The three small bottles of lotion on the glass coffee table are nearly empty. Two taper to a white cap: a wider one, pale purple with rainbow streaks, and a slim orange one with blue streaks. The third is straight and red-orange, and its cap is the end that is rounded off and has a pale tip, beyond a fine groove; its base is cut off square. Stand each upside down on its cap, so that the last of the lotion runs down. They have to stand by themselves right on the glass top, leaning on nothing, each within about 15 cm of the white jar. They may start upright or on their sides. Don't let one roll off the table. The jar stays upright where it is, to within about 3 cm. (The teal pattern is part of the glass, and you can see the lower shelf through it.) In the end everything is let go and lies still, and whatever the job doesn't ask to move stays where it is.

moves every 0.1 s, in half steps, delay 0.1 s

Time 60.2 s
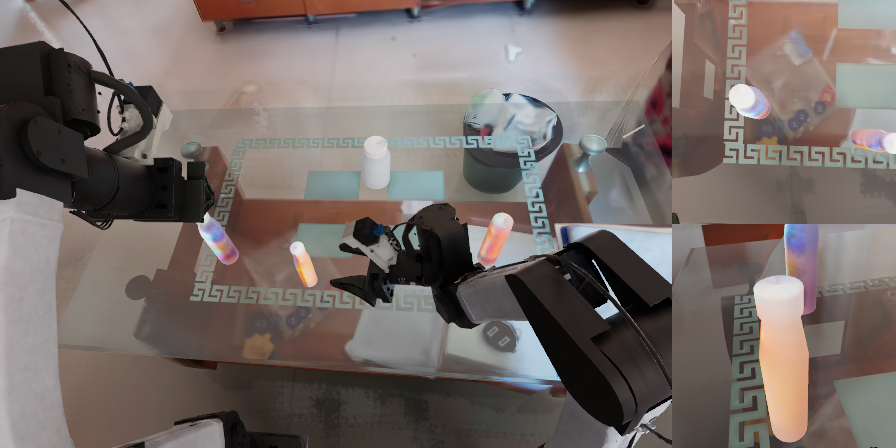C557 R482645325405528516518505598067 L433597321500590544600502495092

R494478508510494505500
R497480510508496506500
R497482512508496506500
R499486510506498504500
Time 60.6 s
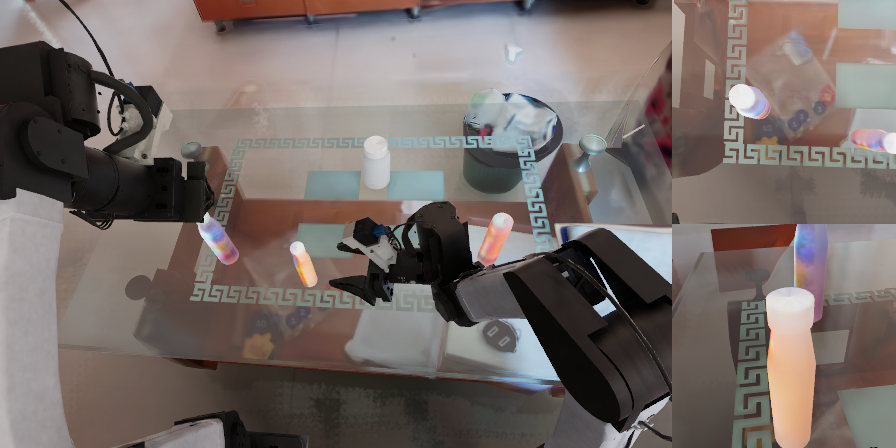C557 R482644324404525514515503599067 L433597321500590544600502495092

R498494504
R500496502
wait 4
R476512505
R456520508502500502500
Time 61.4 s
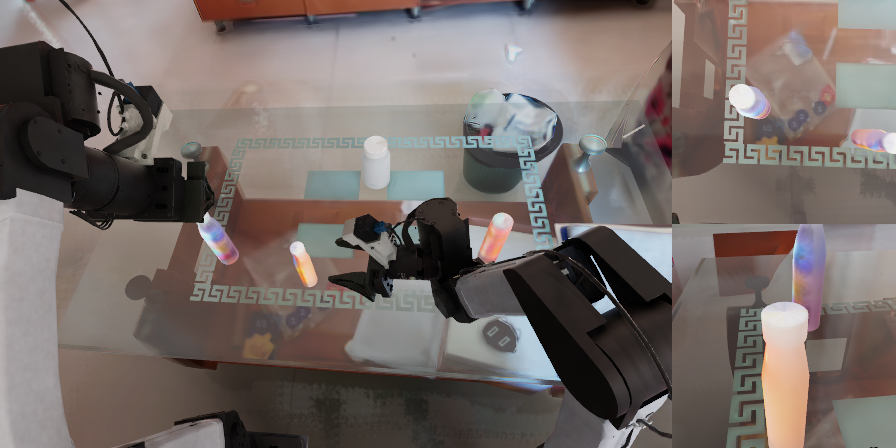C557 R482642326404523514514500599067 L433597321500590544600502495092

R454528508
R452530500494500498500
R456524502494502498500
R460518502
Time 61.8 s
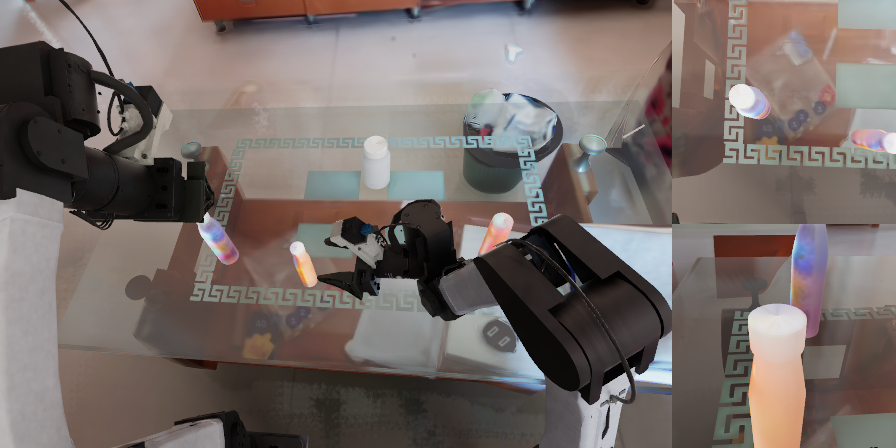C557 R476646327403522513513498599067 L433597321500590544600502495092

R466518500494504498500
R470516500494504498500
R472514499494502498500
R478512499
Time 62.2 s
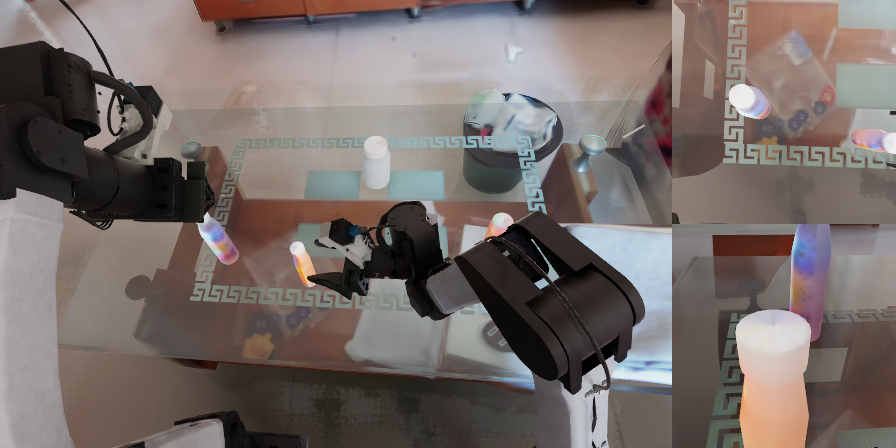C557 R472648328403522513513498599067 L433597321500590544600502495092

R480512497496502498479
R478512497496502498479
R474514495496502498490
R478510495
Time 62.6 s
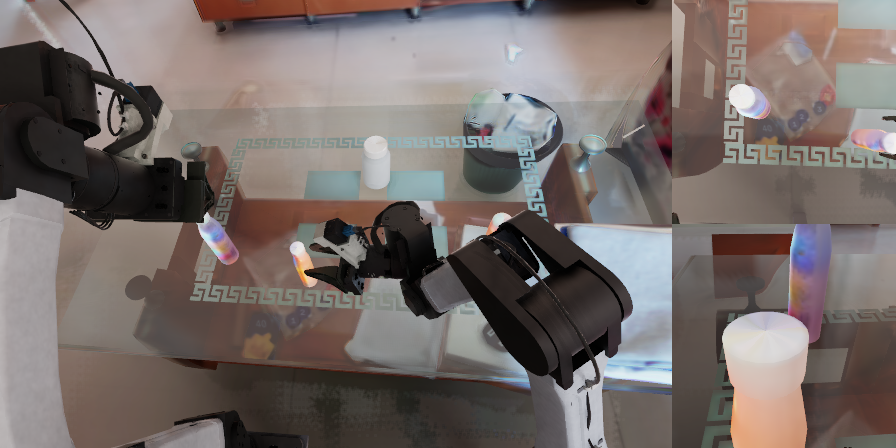C557 R470649329403522513513498599047 L433597321500590544600502495092

R484508495
R490506495
R490508495
R490508493
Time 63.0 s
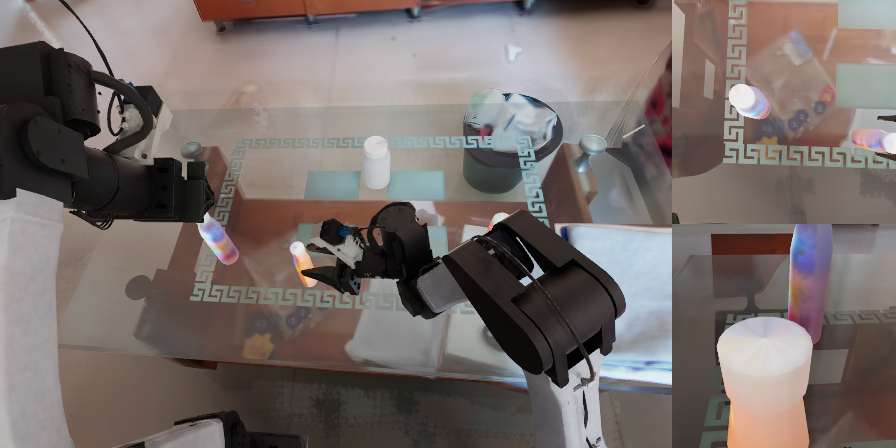C557 R469649329404523514514498599047 L433597321500590544600502495092

R492506494
R496504496
hold
hold
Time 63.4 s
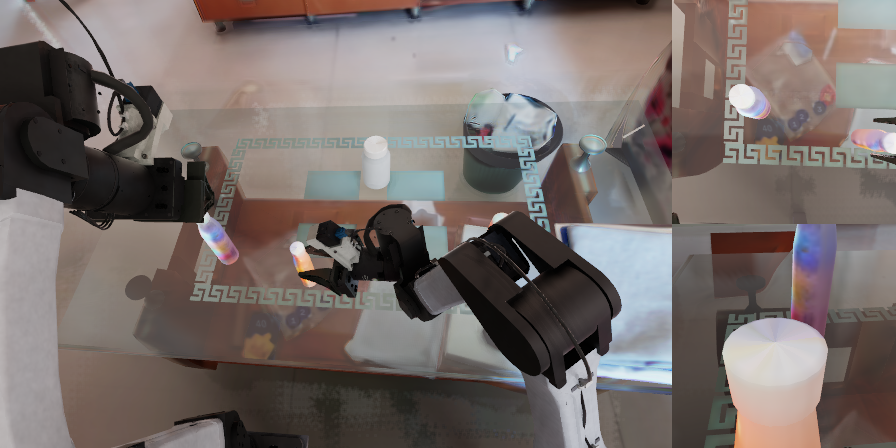C557 R467650329404523514514499599047 L433597321500590544600502495092

hold
hold
R500502498500500500471
R500502498500500500471
